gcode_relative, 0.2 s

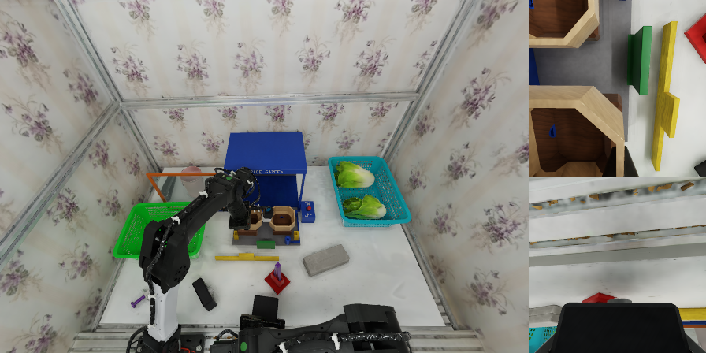R 61 21 72, 51 -6 -86, 12 99 0, 76. L 345 86 120, -5 -18 -98, -100 2 5, 4. Camera -60 -4 860, 66 2 -75, 0 -100 -3

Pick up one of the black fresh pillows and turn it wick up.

T1 G91 G1 X0.0 Y0.0 Z0.0 A0.0 B0.0 C0.0 S66.0
T2 G91 G1 X-0.7 Y-0.7 Z-0.2 A0.1 B-0.2 C-0.1 S0.0
